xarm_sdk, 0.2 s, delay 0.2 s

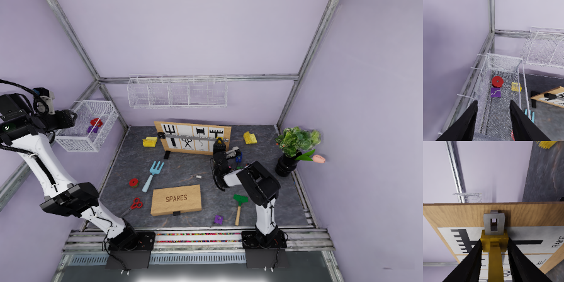R 458 -112 174, 100 -6 1, 1 1 -100, 38. L 388 525 437, 85 15 -50, 17 -99 -1, 50. Camera -120 -66 886, 63 0 -77, -1 -100 -1
right.set_servo_cartesian([458.4, -112.0, 174.4, -89.6, 0.7, -93.1])
right.set_gripper_position(347)
left.set_servo_cartesian([388.1, 525.3, 437.5, -179.3, -59.8, 9.0])
left.set_gripper_position(458)

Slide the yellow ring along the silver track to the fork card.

right.set_servo_cartesian([465.2, -63.5, 174.6, -89.7, 0.2, -94.2])
right.set_gripper_position(319)
left.set_servo_cartesian([388.0, 525.2, 437.7, -179.2, -59.7, 8.8])
left.set_gripper_position(452)
